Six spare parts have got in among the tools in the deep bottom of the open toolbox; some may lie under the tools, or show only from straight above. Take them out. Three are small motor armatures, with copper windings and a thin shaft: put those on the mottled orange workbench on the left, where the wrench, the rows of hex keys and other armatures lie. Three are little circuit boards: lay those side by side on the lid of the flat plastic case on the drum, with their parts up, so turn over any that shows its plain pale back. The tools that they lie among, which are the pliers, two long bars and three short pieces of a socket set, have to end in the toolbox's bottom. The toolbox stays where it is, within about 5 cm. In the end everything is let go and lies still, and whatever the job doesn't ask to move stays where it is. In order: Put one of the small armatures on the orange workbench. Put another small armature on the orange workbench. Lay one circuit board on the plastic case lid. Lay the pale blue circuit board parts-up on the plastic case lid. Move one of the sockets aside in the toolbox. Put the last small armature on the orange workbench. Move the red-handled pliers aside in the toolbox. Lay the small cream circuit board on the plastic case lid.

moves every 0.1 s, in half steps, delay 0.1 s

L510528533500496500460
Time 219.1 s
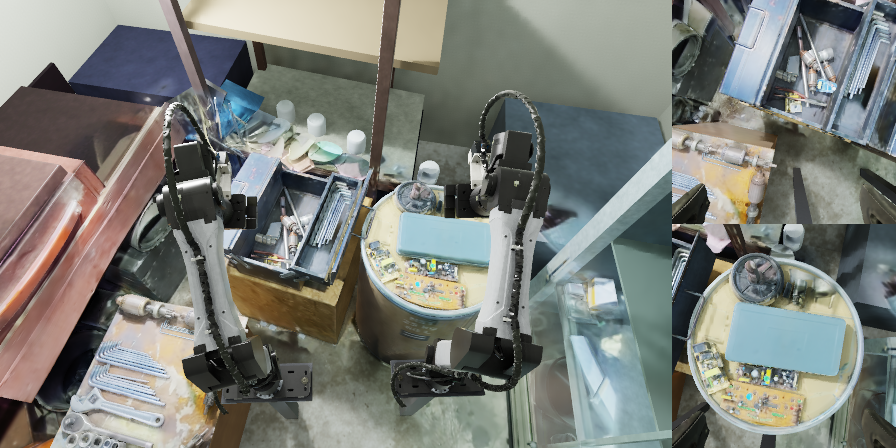C558 R569674368501587549600499499093 L444676365497588547600502503093

L522556567500492498460
L533586604498486498474
L532594628502480498494
L529592640506474500500
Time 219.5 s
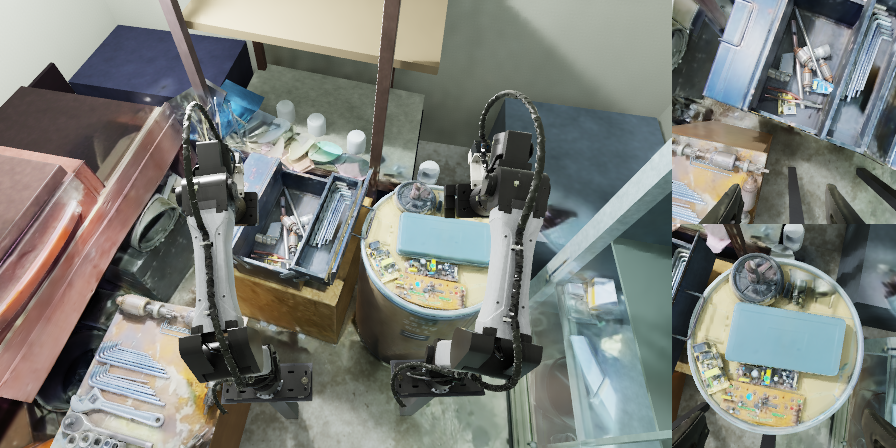C558 R569674368501587549600499499093 L448686373498590543600500504050

L527588643512472499500
L529586644514472499500
L529588642512474499500
L531592642512474499500
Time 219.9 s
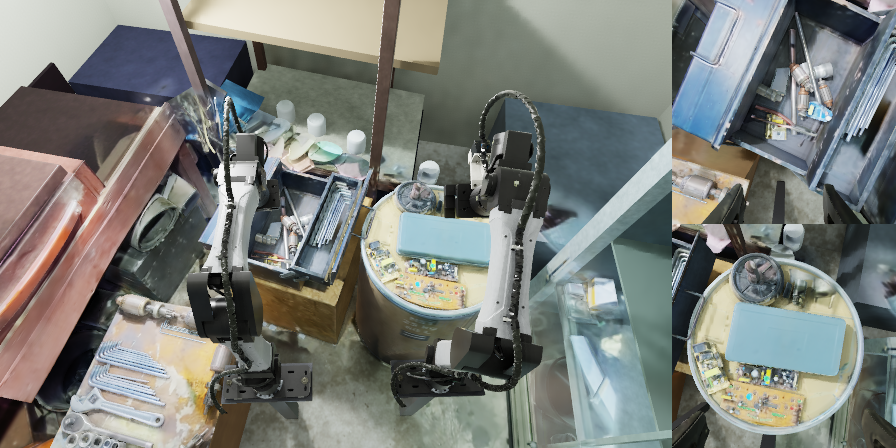C558 R569674368501587549600499499093 L455707396494591540599500514049

L531588642512474499500
L526590633516476499500
L524598621516476499500
L514618589514480499500
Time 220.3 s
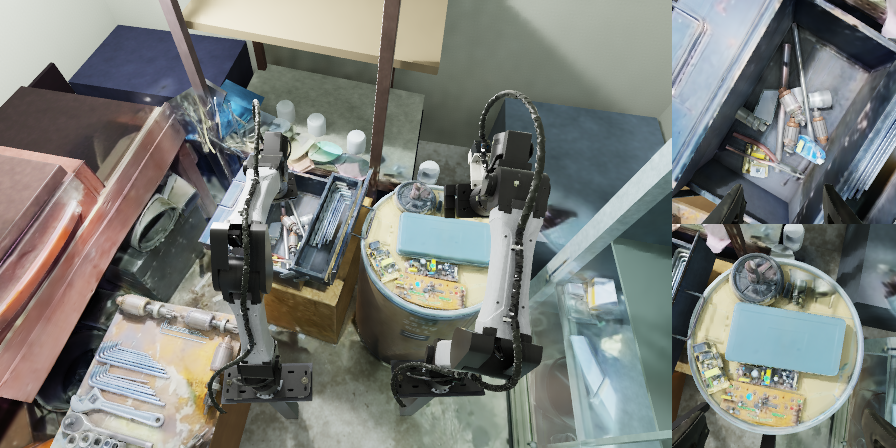C558 R569674368501587549600499499093 L460726414491592539597500524049

L508630570514484499500
L501634548514488499500
L498638532510490499500
L498612528510486499500
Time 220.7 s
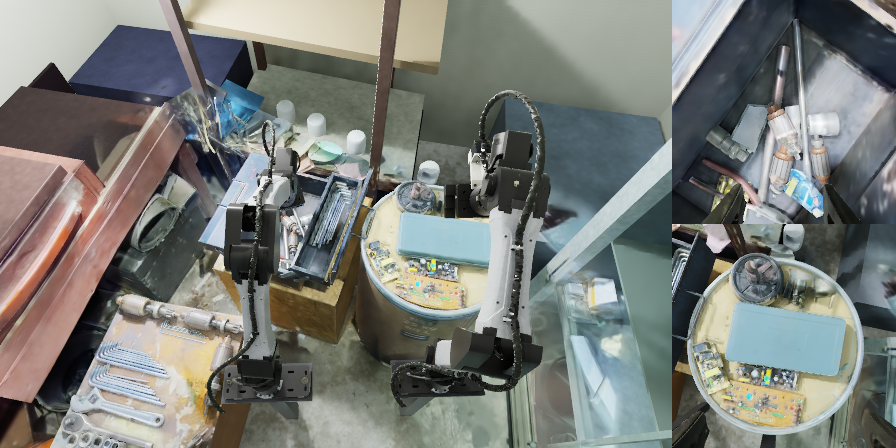C558 R569674368501587549600499499093 L461750420489592539595499530049

L496588526510482499500
L496562524510478499500
L495552520508476499500
L497538512504482500500
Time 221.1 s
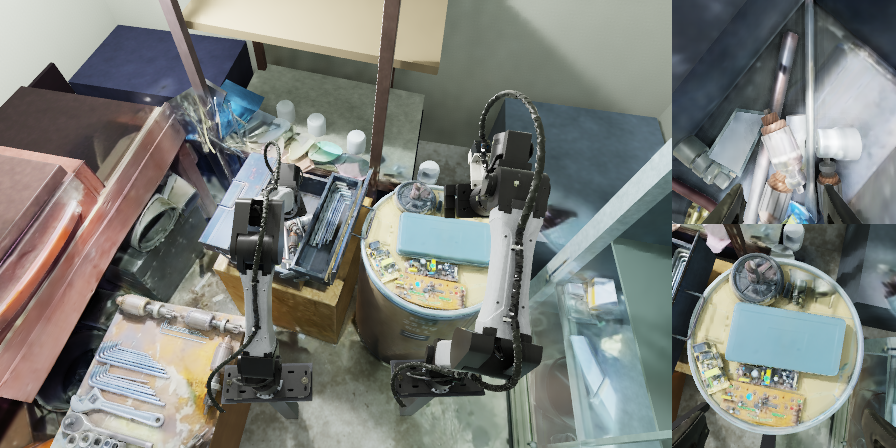C558 R569674368501587549600499499093 L460762422487591540592497538049

L498524506502488500500
L500508506502492502500
L503502508504496502500
L502502506
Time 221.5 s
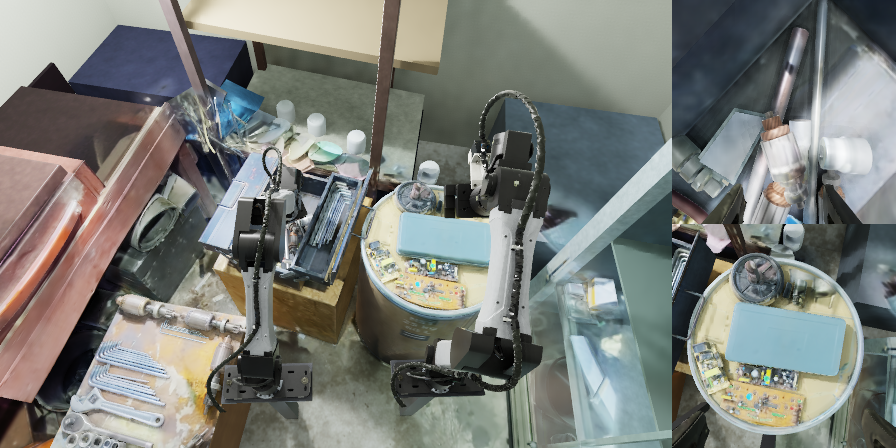C558 R569674368501587549600499499093 L459765422486591540591496542049

L502504506
L502504502
L500506500
L498504500
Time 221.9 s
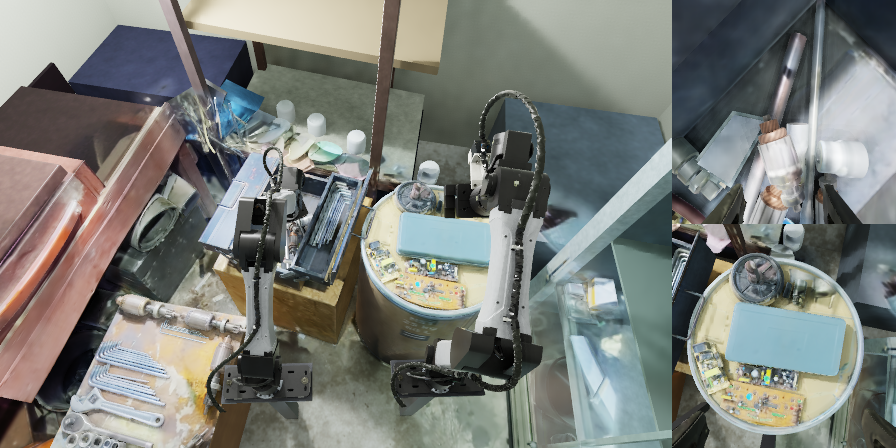C558 R569674368501587549600499499093 L460764423485590541590496542049

L498504500
hold
hold
hold
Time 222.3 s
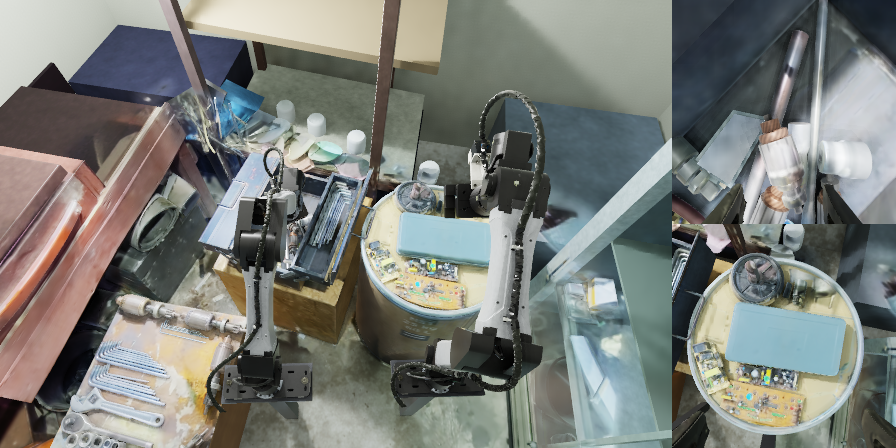C558 R569674368501587549600499499093 L460765423484590540590497543049

hold
L498520502500488502500
L498540504500476504500
L498554504502470504500
L498556500502466504500
L494540502502470502500
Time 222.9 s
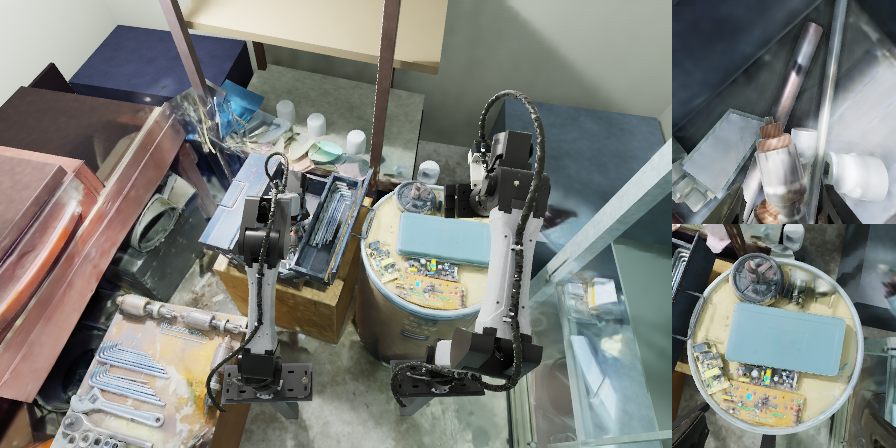C558 R569674368501587549600499499093 L460772423479590538586499551049

L491522509504472502500
L491514509504476502500
L492514505502480502500
L496512496500486502500
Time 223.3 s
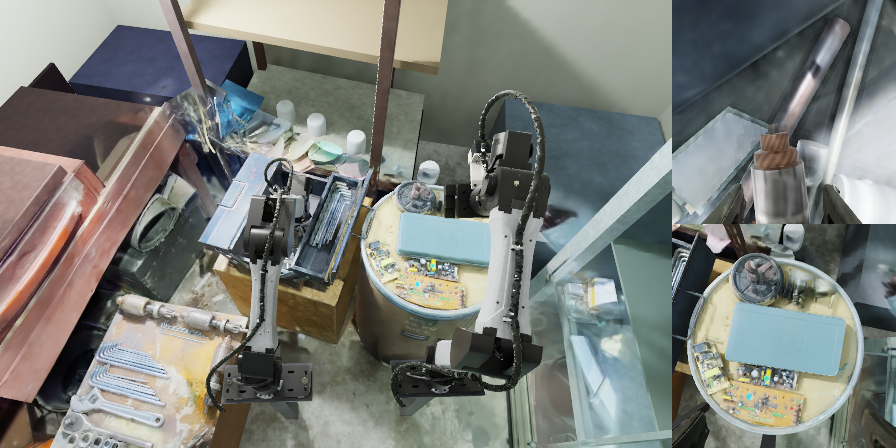C558 R569674368501587549600499499093 L459777425474589537578497562049

L497510492498492502500
L499504490
L499502492
L499502492
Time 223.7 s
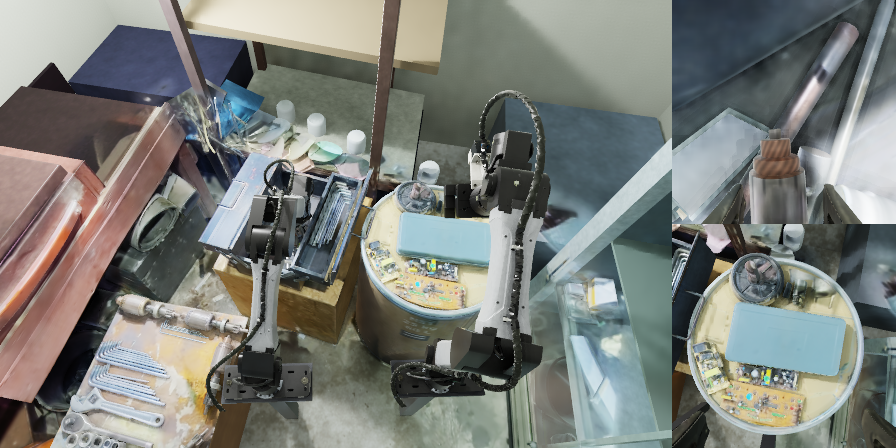C558 R569674368501587549600499499093 L459778425472589536576497565049

L499504492
L499504492
L499504492
L499504492
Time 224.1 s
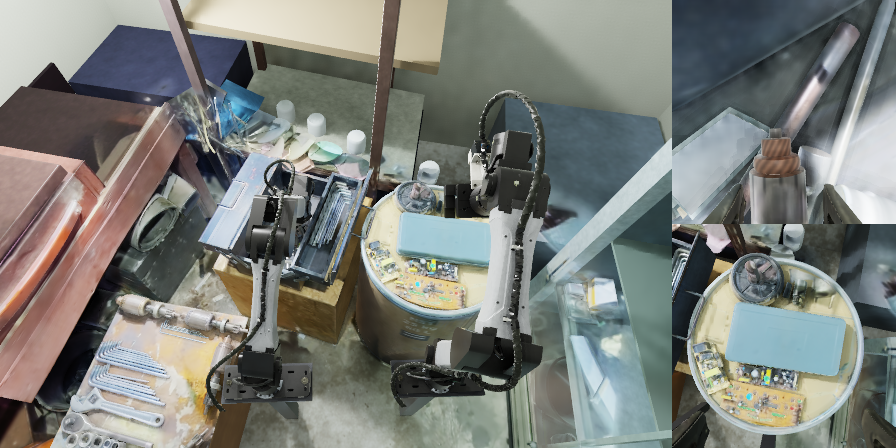C558 R569674368501587549600499499093 L459778425472589536576498565049

L498504494
L498502496
L500502496
hold
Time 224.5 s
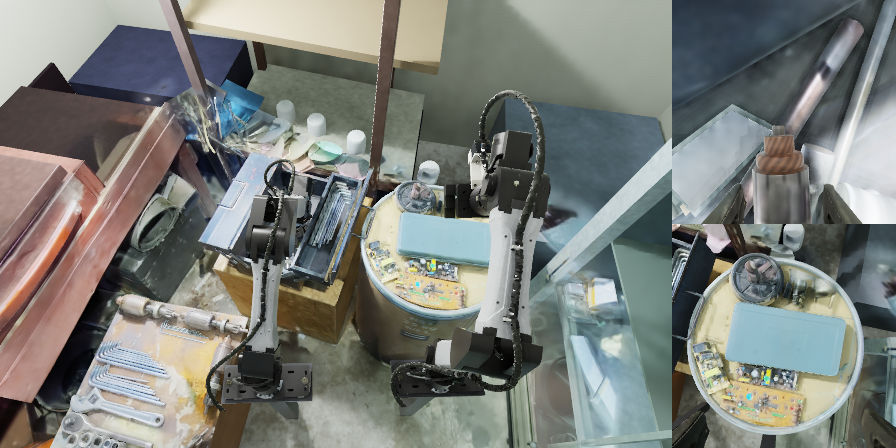C558 R569674368501587549600499499093 L459778424471589535576498565049

hold
L500502498500500500494
L500502498500500500494
L500502498500500500487
L500502498500500500487
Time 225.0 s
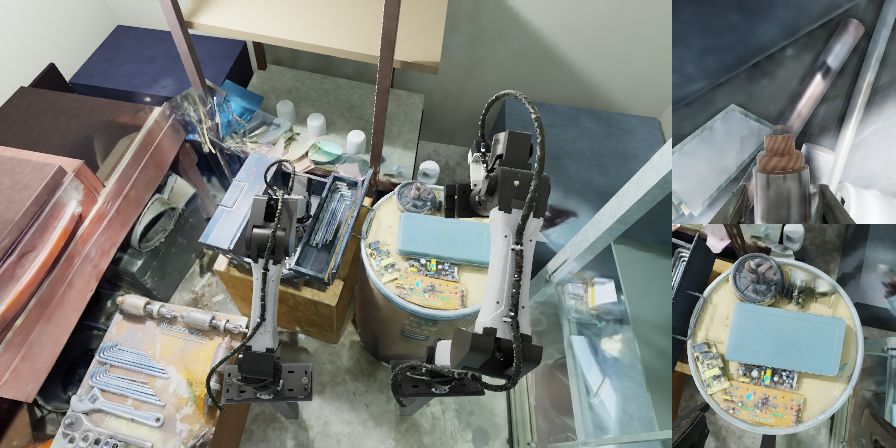C558 R569674368501587549600499499093 L459778424471589535576499565039

L500502498500500500487
L500502498500500500487
L500500498500500500494
L500500498500500500494
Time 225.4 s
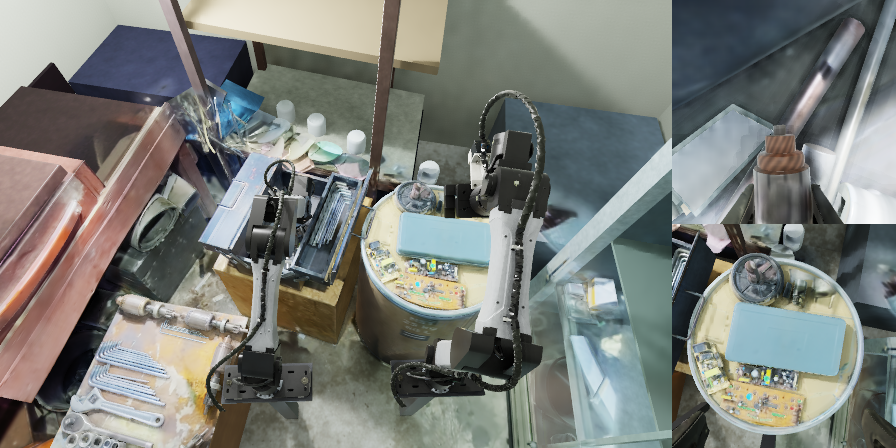C558 R569674368501587549600499499093 L459778424471589535576499565034

L500500498500500500494
L500502498500500498504
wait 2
L502486496498510498500
L502472494498520498500
L503458492498530496500
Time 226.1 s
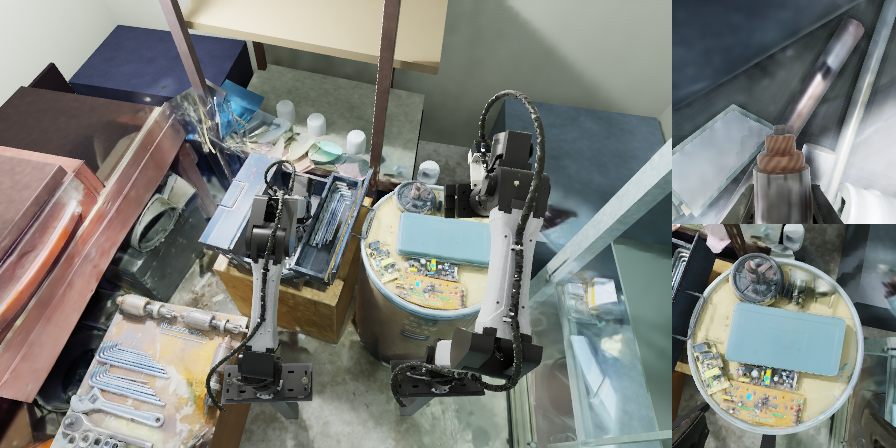C558 R569674368501587549600499499093 L459778424471589536577499564034

L506442494496536494500
L506424502499538492500
L503408514503538492500
L504388524510538493500
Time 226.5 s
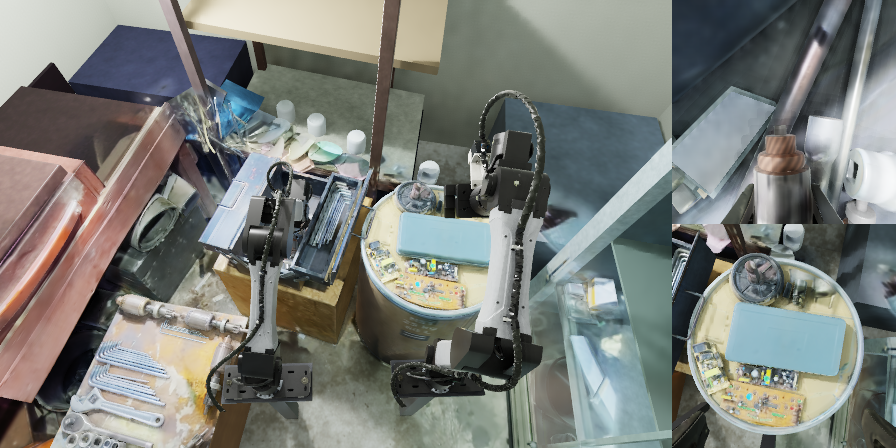C558 R569674368501587549600499499093 L459777418479592533586502551034

L506376534514540493500
L508352536518536497500
L508336534518532499500
L508318530518522501500
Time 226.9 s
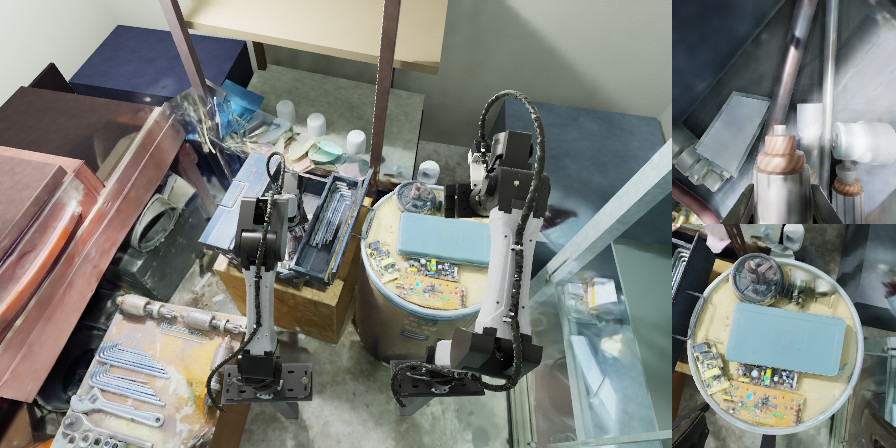C558 R569674368501587549600499499093 L460765419486592536593501536034

L508308528516514501500
L506304530516508499500
L504302528518506499500
L501346520516504497500
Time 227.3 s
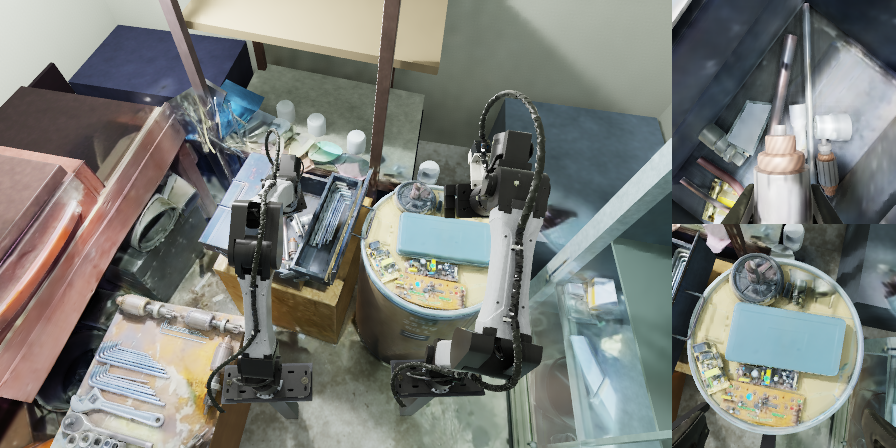C558 R569674368501587549600499499093 L461748420486592537595501532034

L501388512514504497500
L501424510512504497500
L501436514512504497500
L501434522516504497500
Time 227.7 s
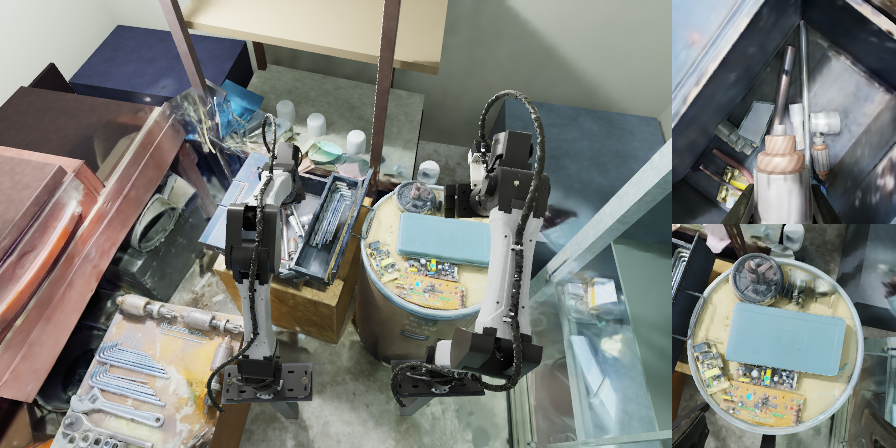C558 R569674368501587549600499499093 L461740419486592536595502532034

L502430526518504497500
L504432528520504497500
L504442524518502497500
L503462516512500499500
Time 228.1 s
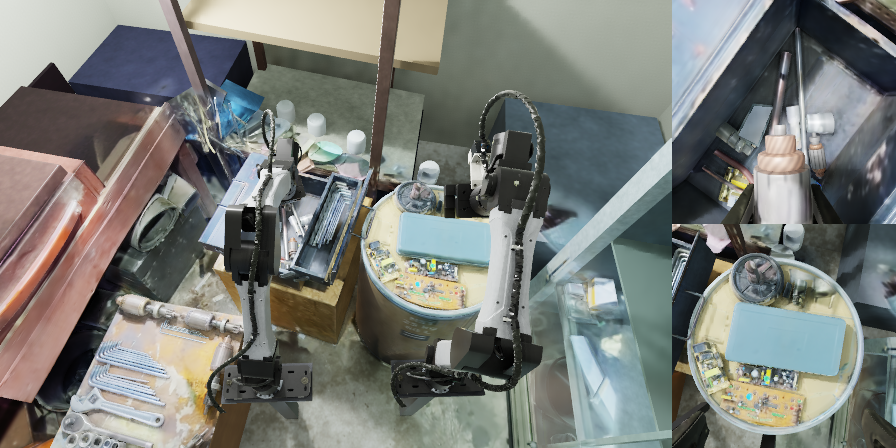C558 R569674368501587549600499499093 L461733421488590541595499530034

L501488510
L500508506
L498512502
L500512502
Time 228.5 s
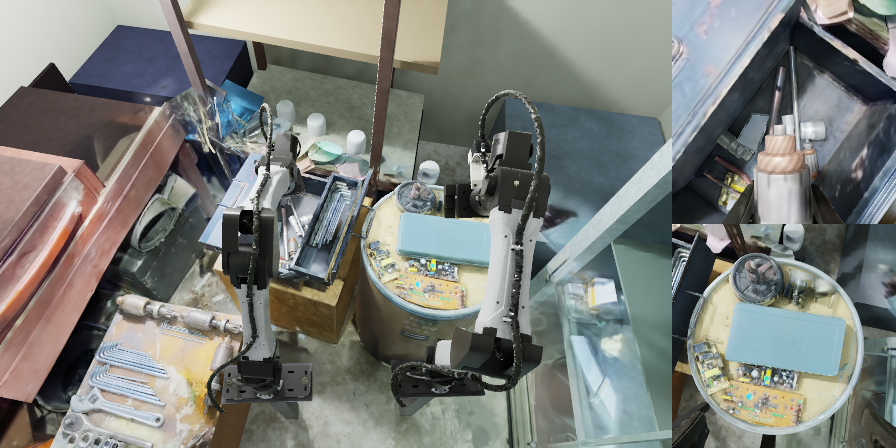C558 R569674368501587549600499499093 L461730422488589543595498530034

L500512502
L500512502
L498512500
L498512500
L498512498
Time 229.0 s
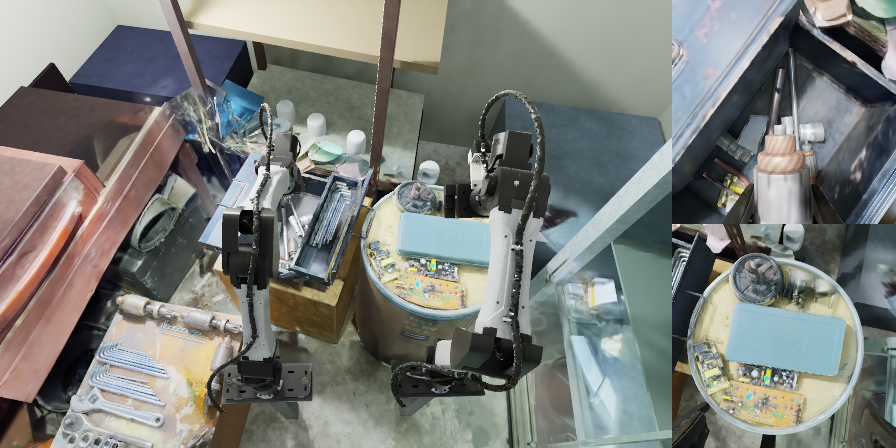C558 R569674368501587549600499499093 L461730422488589544595498530034

L498512498
L498512498
L498510498
L498506498
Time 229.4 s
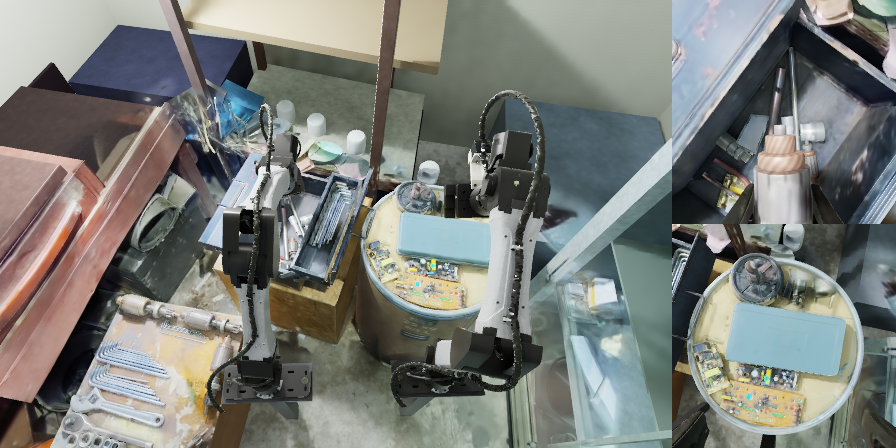C558 R569674368501587549600499499093 L461731422488589544595498530034

hold
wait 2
L476502461500490500500
L451504423498480498500
L424500381498470498500
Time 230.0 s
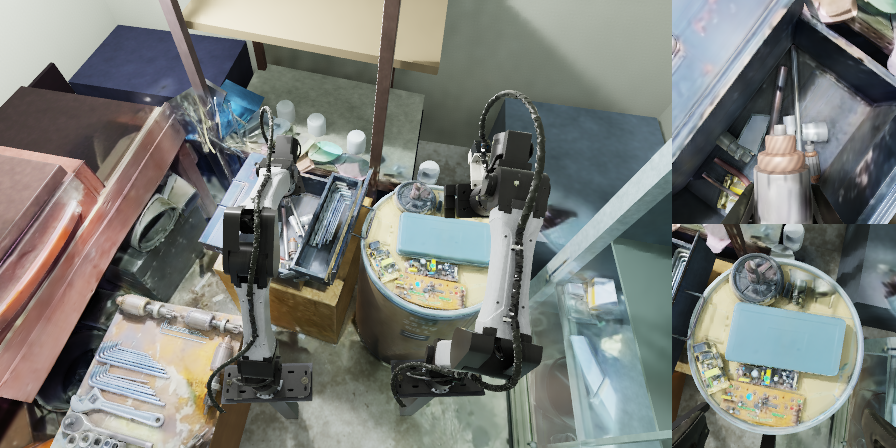C558 R569674368501587549600499499093 L460736417487591540595500532034

L406474370504462500500
L402454376514458501500
L406458380514458501500
L408476376510458501500
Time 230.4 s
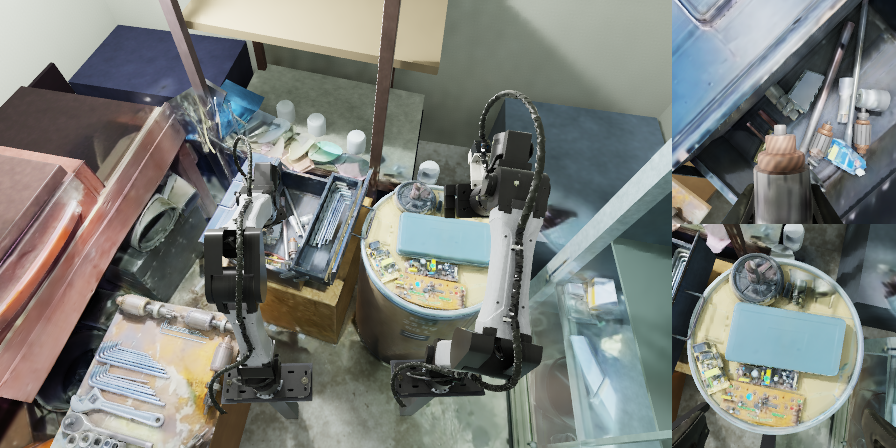C558 R569674368501587549600499499093 L444735394479591535586500551034

L410492369506458502500
L411508365504458502500
L415518365504460502500
L418530369504462502500
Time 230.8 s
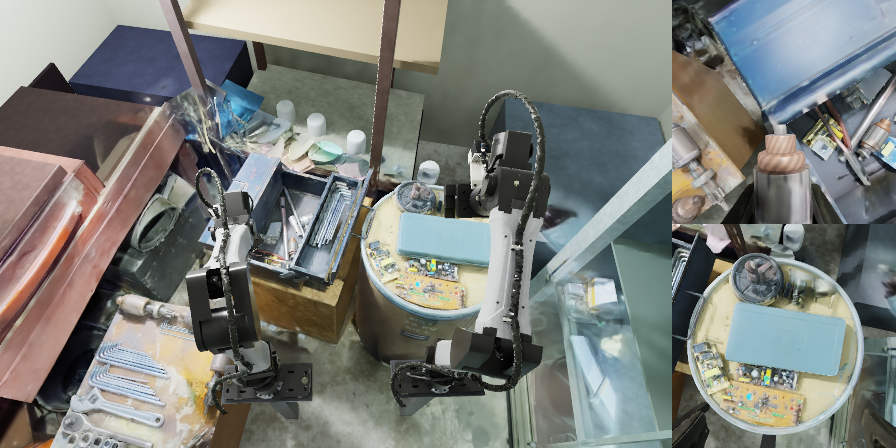C558 R569674368501587549600499499093 L431736375472591530574500567034

L420538371504462502500
L424548375504464502500
L426552380504468502500
L429554384504472502500
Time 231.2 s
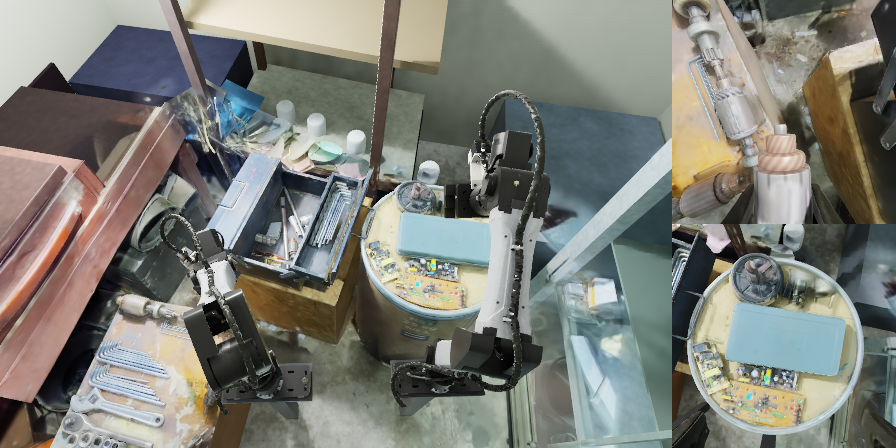C558 R569674368501587549600499499093 L416745351465591521554501584034

L429556388506474502500
L429554392506476502500
L429554394508478503500
L432572406506484504500
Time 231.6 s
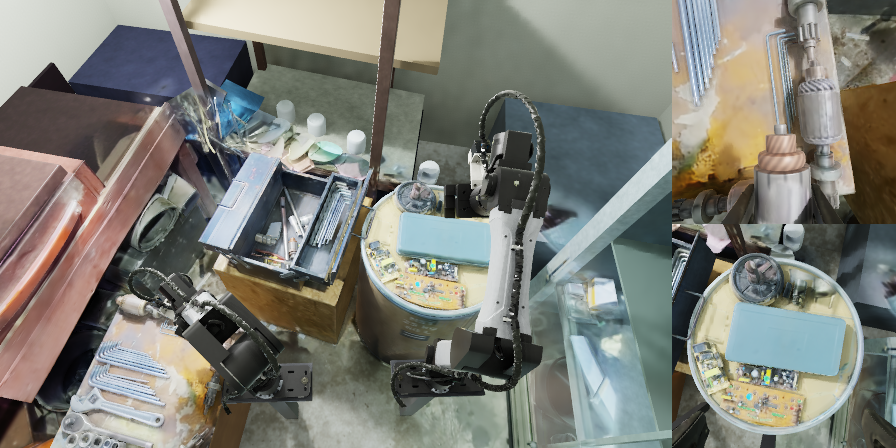C558 R569674368501587549600499499093 L404755328462592511532502595034

L438590414506488504500
L455596449506498506500
L463588478509506509500
L466562508511512515500
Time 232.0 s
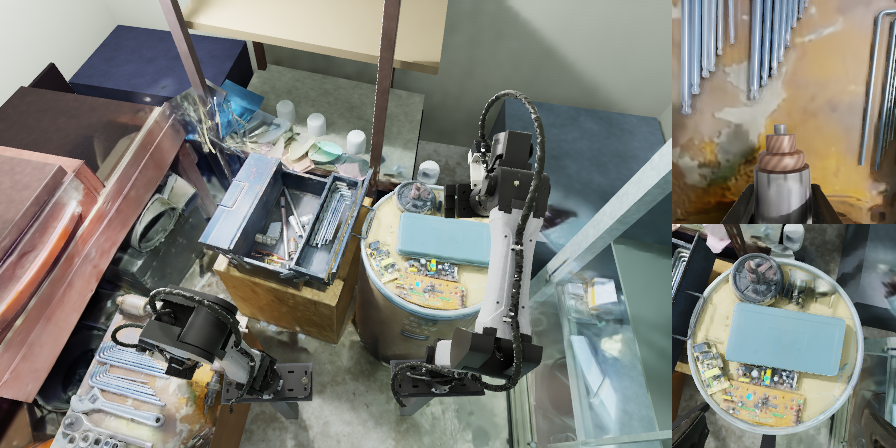C558 R569674368501587549600499499093 L397774310466594502517504599034

L469542518511512517500
L473526516511508517500
L483524511509506513500
L493516508506506508500
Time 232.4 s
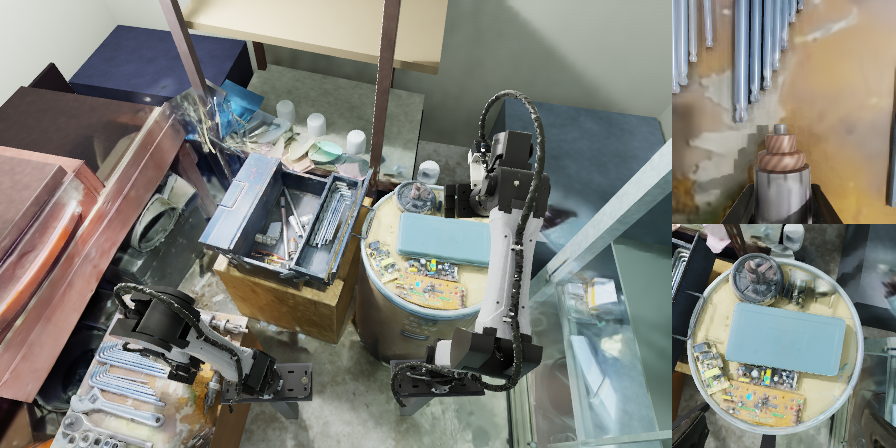C558 R569674368501587549600499499093 L393781311461592506520502598034

L501506508506506504500
L506502508506506500500
L510502505504504498500
L512504503504504498500
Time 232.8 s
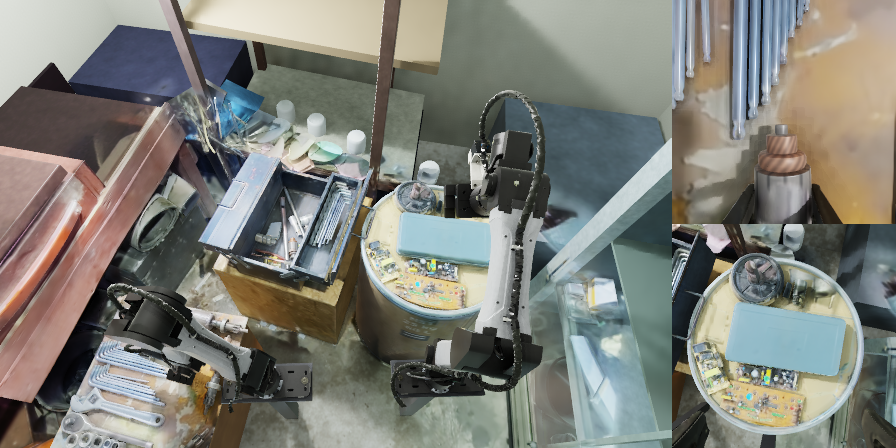C558 R569674368501587549600499499093 L392782312458590507520502598033

L514504503504504496500
L514504503504504496500
L512504501
L508502501
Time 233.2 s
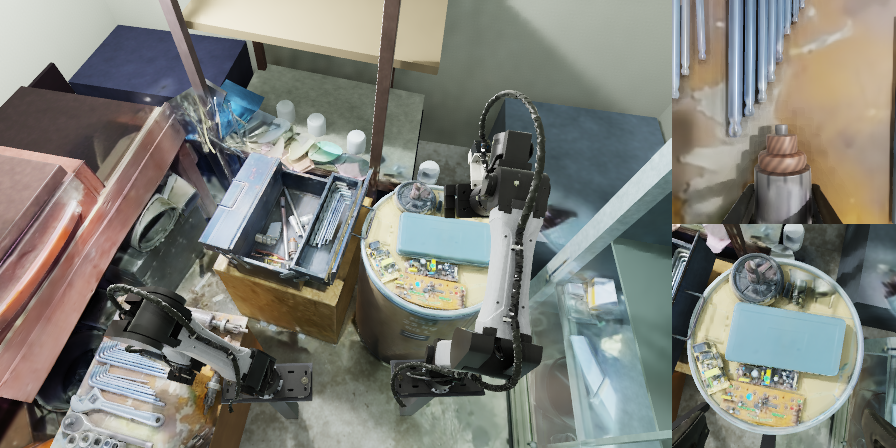C558 R569674368501587549600499499093 L393782312459591509521500598033

L504502502
hold
hold
hold
L502494500498500500514
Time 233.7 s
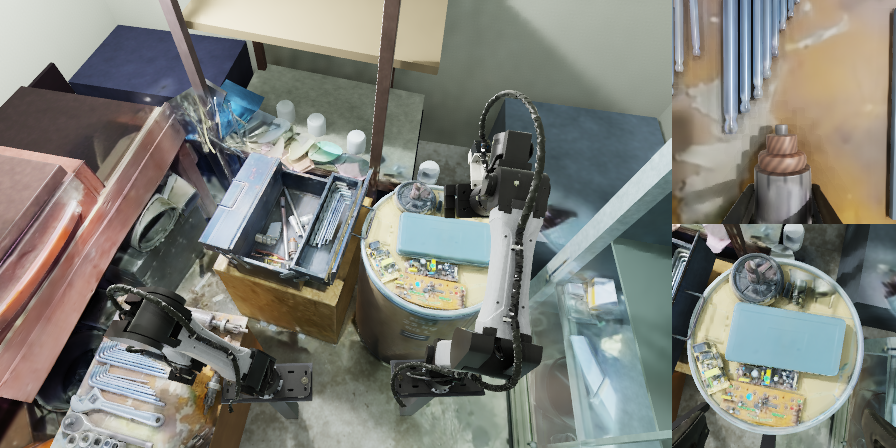C558 R569674368501587549600499499093 L393782312459591510522500598033

L502488500498500500513
L502476498498500500509
L504464498
L508446495
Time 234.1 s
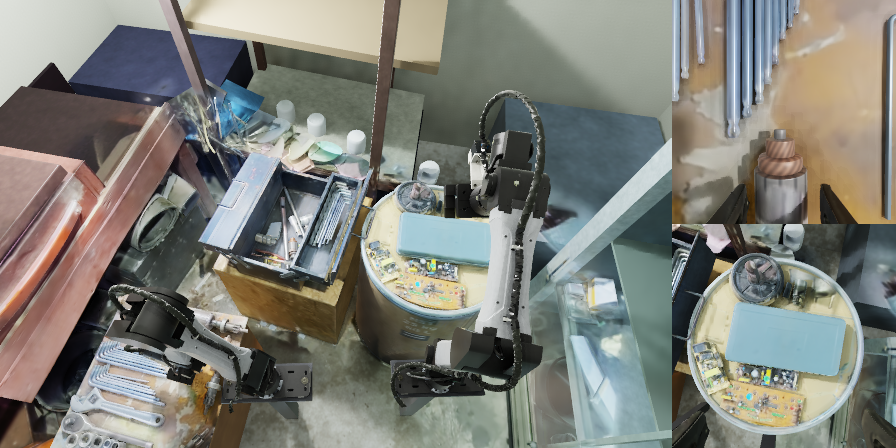C558 R569674368501587549600499499093 L392780313457590510522499598045

L516434495497500492500
L535412510497506488500
L552396527495514482500
L576404561495528478500
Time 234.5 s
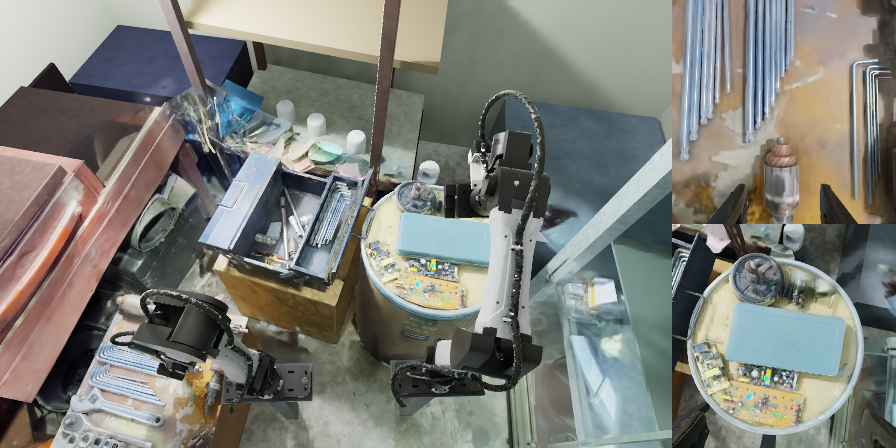C558 R569674368501587549600499499093 L390762315452587513525499597045

L600424586492540470500
L622452592490544465500
L626460590488544465500
L616450591490542471500
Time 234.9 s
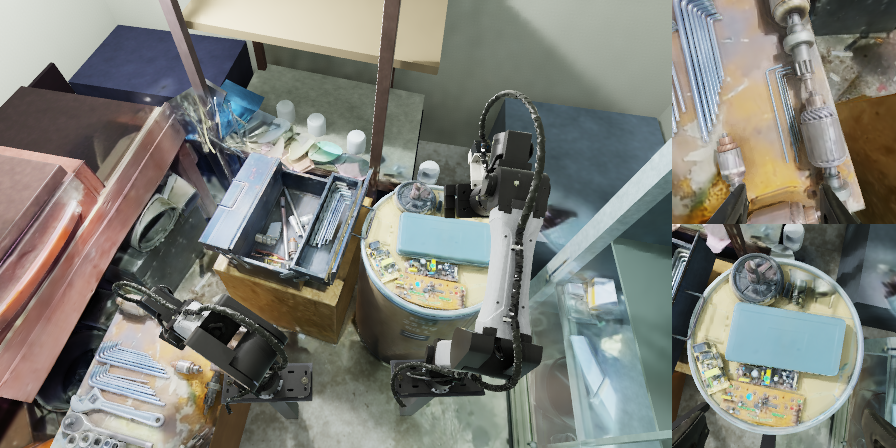C558 R569674368501587549600499499093 L400750332461589524548497588045

L606440595492542474500
L598434598493542478500
L596434596493542480500
L598446596491542479500
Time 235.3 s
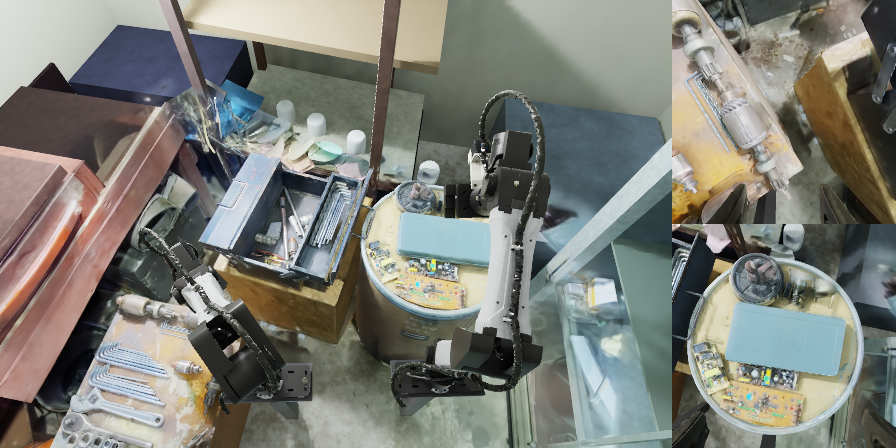C558 R569674368501587549600499499093 L417737355477591534573493568045

L598454596489544479500
L601468600489544481500
L601476604489544483500
L603492606489542485500
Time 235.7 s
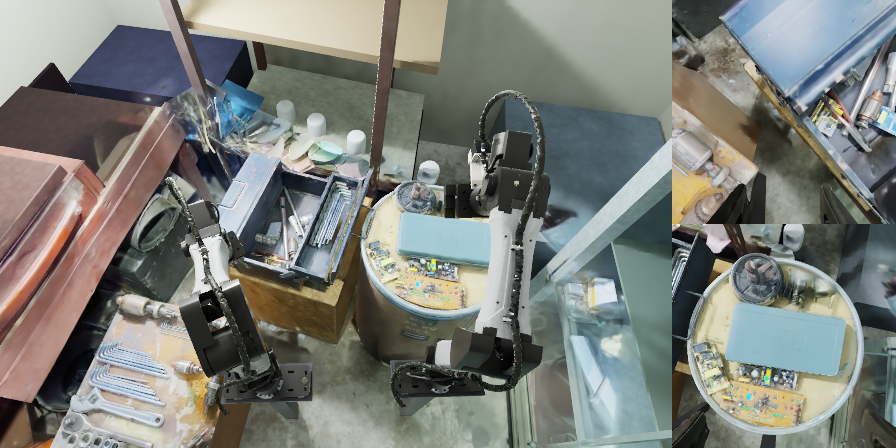C558 R569674368501587549600499499093 L431731376493593536588488547045

L601502608489542487500
L599510608489542489500
L597514610489542489500
L595522608489542491500
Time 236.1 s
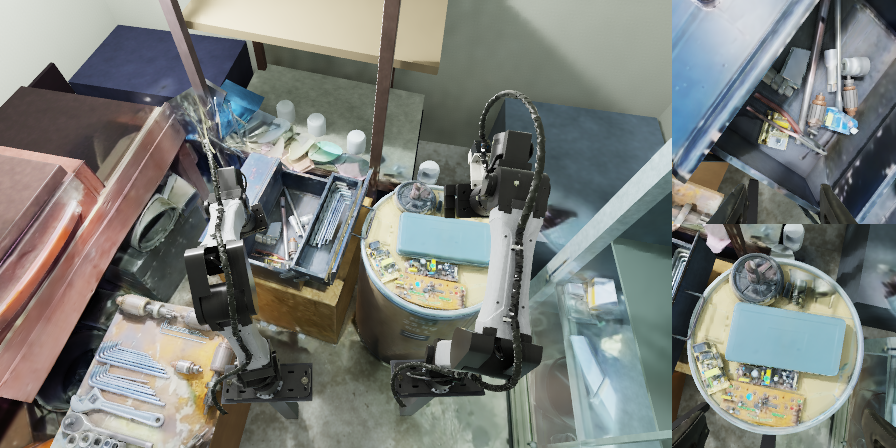C558 R569674368501587549600499499093 L445732394505594534595484528045

L595532604489542491500
L572576566490530493500
L550616531490520495500
L526638498490510497500
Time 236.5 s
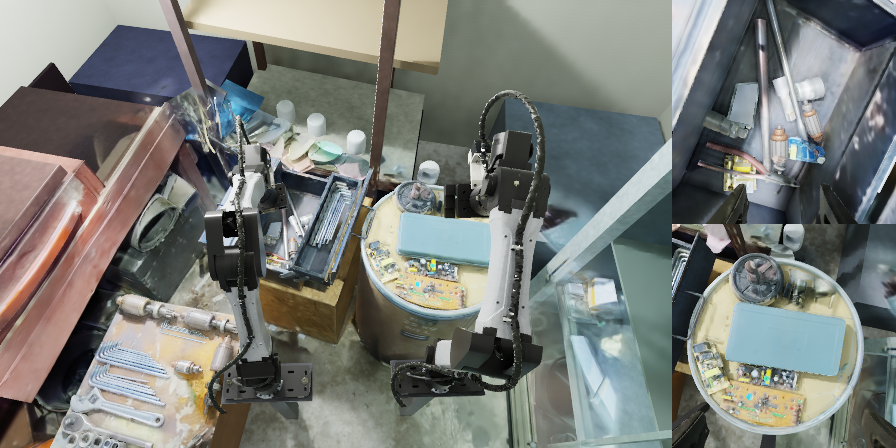C558 R569674368501587549600499499093 L458742413515594530598481509045

L516642499494506498500
L512612503
L511584509
L511560511
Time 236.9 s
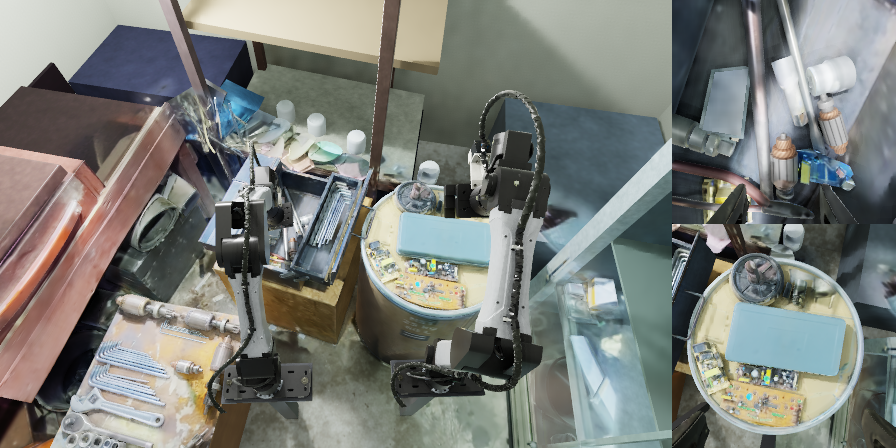C558 R569674368501587549600499499093 L459763411516595526598481509045

L513552509
L512540501
L514528493
L513514491
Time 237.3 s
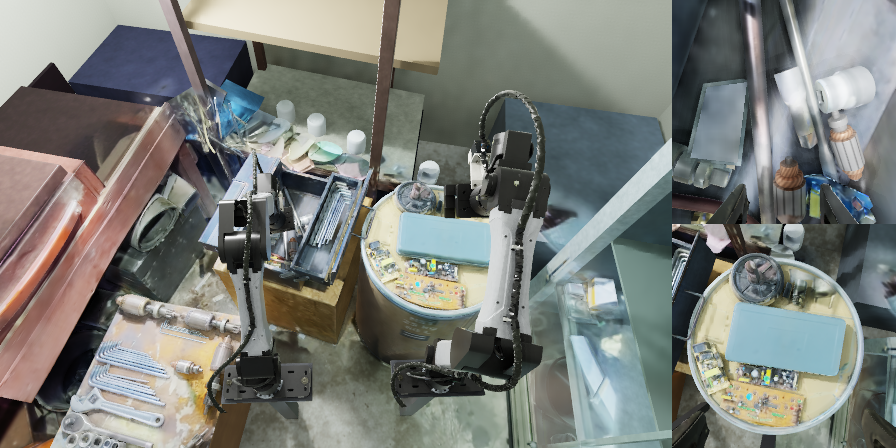C558 R569674368501587549600499499093 L459768414516594529598481508045

L513510489
L513510487494502498500
L513512485494502498500
L511510485494502498500
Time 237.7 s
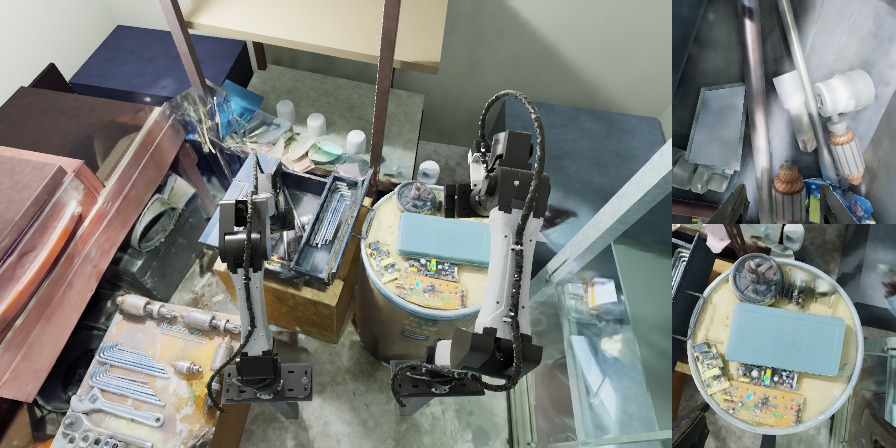C558 R569674368501587549600499499093 L459768414516594530598481508045

L507510488494500498500
L501508490
L499506492
L500502494
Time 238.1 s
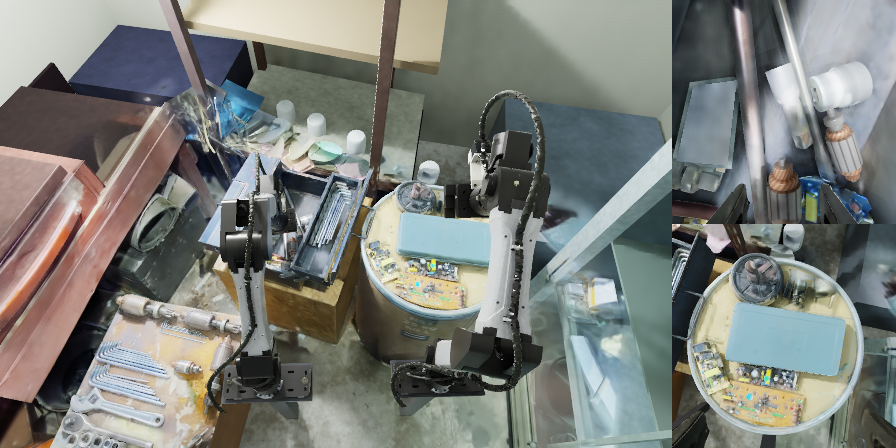C558 R569674368501587549600499499093 L460770413517595528598480507045

L500500496
hold
hold
hold
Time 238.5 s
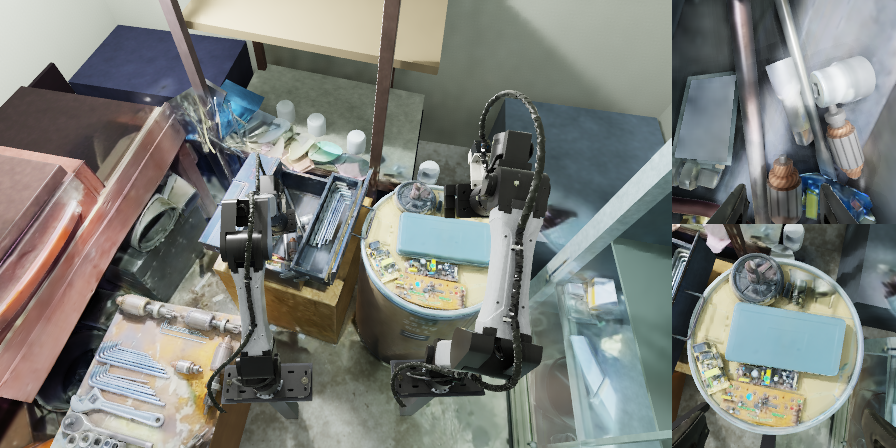C558 R569674368501587549600499499093 L460770412517595527598481507045

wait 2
L502506500488500507494
L504512500475500512494
L504518502463500518487
L504518494457498523487
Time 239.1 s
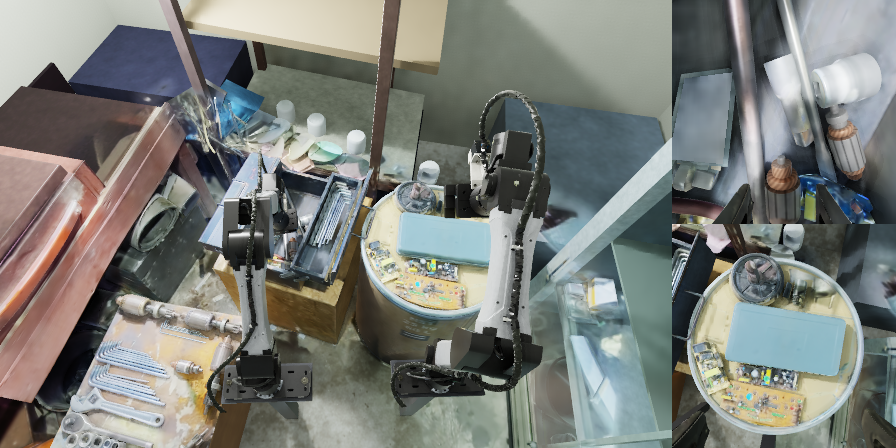C558 R569674368501587549600499499093 L462772414515597519598484509036

L499518480451498525489
L496518468450496527495
L492524464450496527500
L489526461450496527500
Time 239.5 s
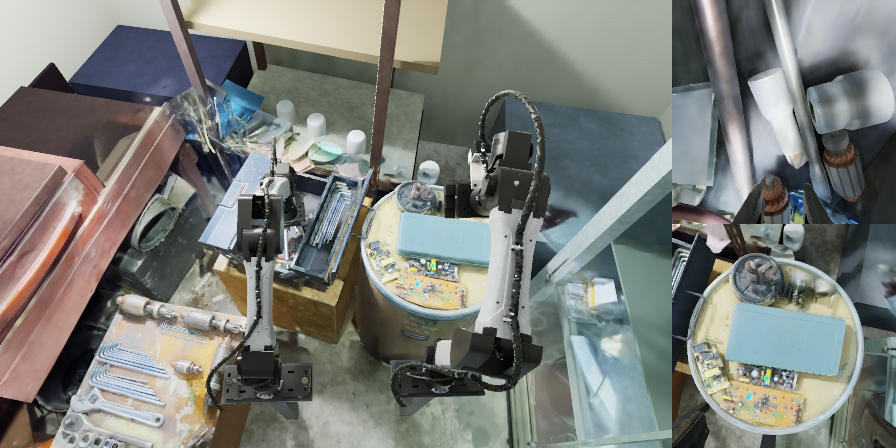C558 R569674368501587549600499499093 L464775417505600501599494511025

L485526459457498523500
L483522459467498518500
L483514459477498514500
L484510475487500509500
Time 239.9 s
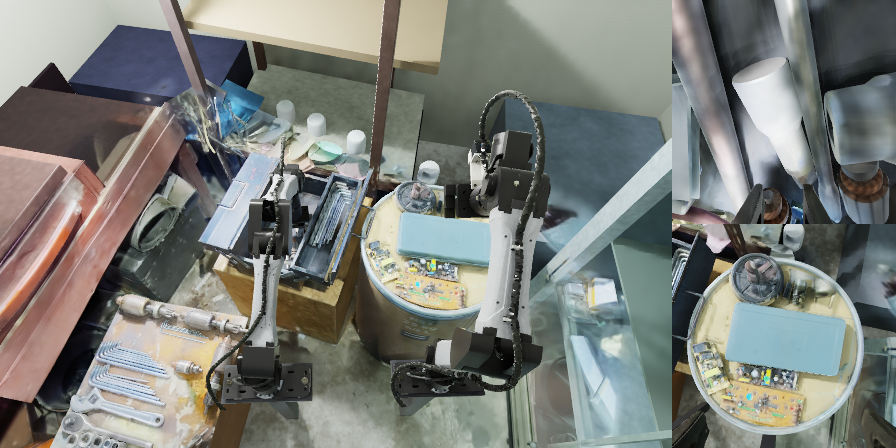C558 R569674368501587549600499499093 L464781415499599487599502512025

L487508483491500509500
L489508485492500506500
L489508485492500506500
L489508485492500506500
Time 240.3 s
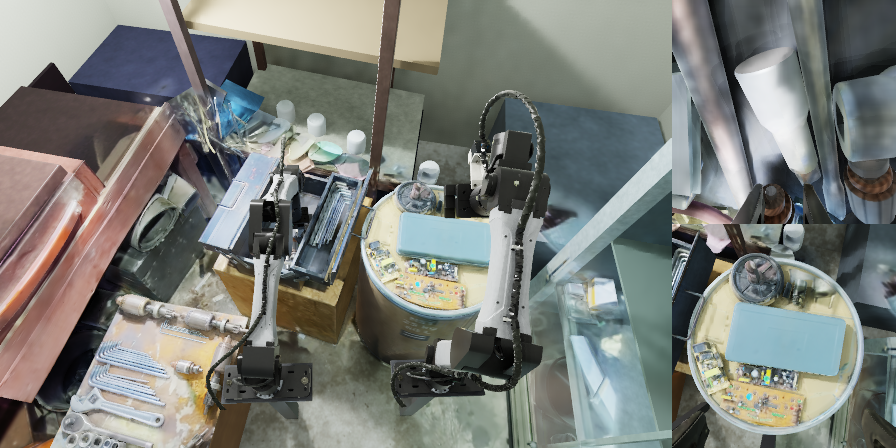C558 R569674368501587549600499499093 L464781414499599485599503512025

L489508485492500506500
L487508485492500506500
L489508487494500506500
L491506489494500504500
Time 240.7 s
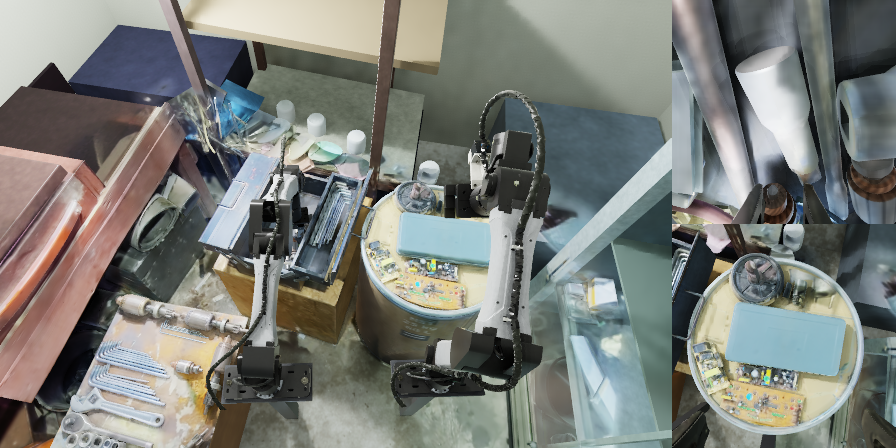C558 R569674368501587549600499499093 L463781413497599484599505512025

L493506490
L498506494
hold
L501492510
